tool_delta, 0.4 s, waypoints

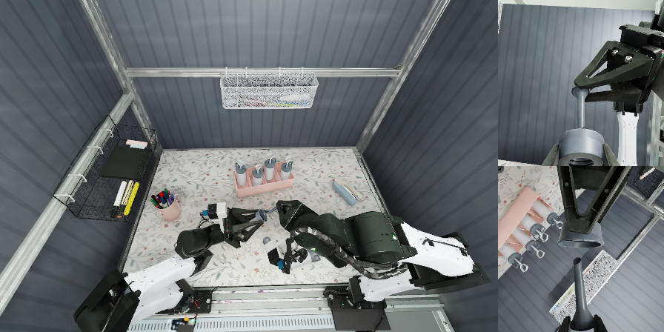R 85 485 273, -46 46 76, -67 -74 4, 19. L 21 540 270, 86 -49 12, 8 -9 -99, 31. Camera 900, 0 77 64, 100 0 0

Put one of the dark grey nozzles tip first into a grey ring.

R516503510500500500486 L500500500500500500488
